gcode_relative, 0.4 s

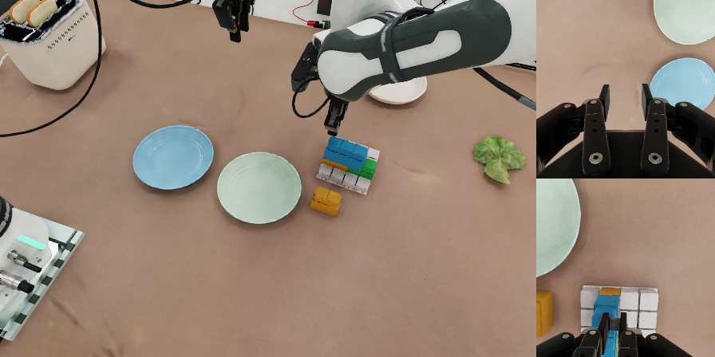R 450 -53 123, 1 -2 -100, 100 -7 2, 15. L 480 177 304, 0 0 -100, -100 9 0, 37. Camera -98 -70 719, 52 17 -84, 31 -95 0

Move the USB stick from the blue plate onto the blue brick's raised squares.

T1 G91 G1 X-1.6 Y-0.8 Z-11.7 A0.0 B-0.1 C0.2 S0.0
T2 G91 G1 X0.0 Y0.0 Z0.0 A0.0 B0.0 C0.0 S36.0
